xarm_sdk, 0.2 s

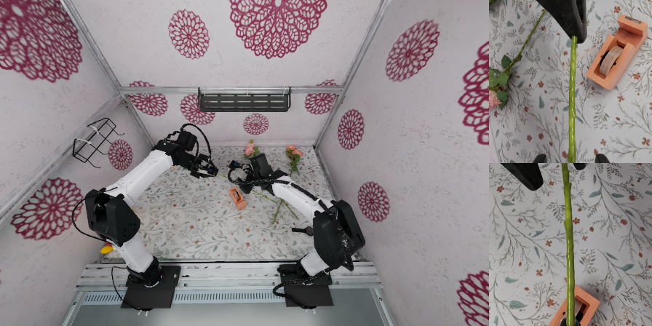R 344 -23 174, 32 70 -64, 91 -42 -1, 2. L 377 78 212, 16 -62 -77, -79 39 -48, 35. Camera -62 -60 797, 64 0 -77, -1 -100 0
right.set_servo_cartesian([344.0, -23.5, 174.0, -179.0, -50.2, 64.2])
right.set_gripper_position(15)
left.set_servo_cartesian([377.0, 78.4, 211.7, -148.1, -24.9, -131.2])
left.set_gripper_position(318)

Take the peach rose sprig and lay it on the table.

right.set_gripper_position(0)
left.set_servo_cartesian([383.3, 69.7, 197.7, -147.2, -26.7, -130.7])
left.set_gripper_position(309)
